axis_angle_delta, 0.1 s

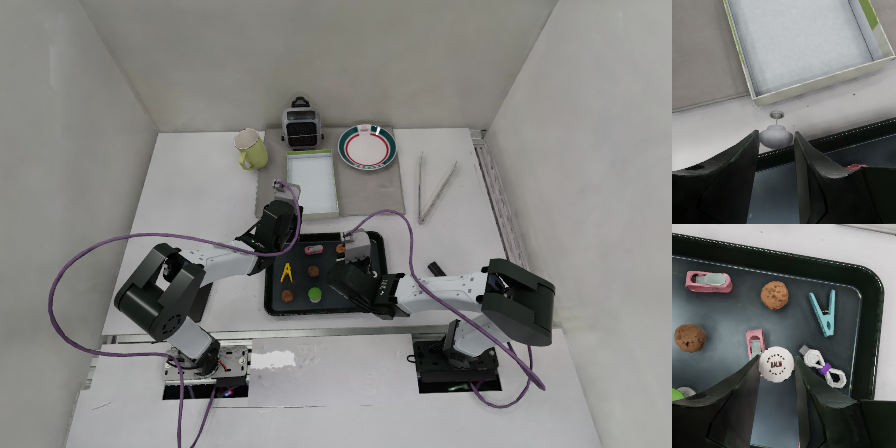R 222 -56 87, 84 15 -52, 19 -98 2, 27. L 360 103 87, 83 -21 -51, -26 -97 -1, 26. Camera -160 4 969, 50 -2 -87, -3 -100 1

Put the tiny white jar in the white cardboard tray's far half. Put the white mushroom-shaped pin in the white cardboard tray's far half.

right position: 4.0 0.2 1.1; rotation: 0.42 -0.19 -0.89 2.2; gripper: 1.0
left position: 4.8 0.6 0.5; rotation: -0.01 0.03 1.00 10.5; gripper: 1.0
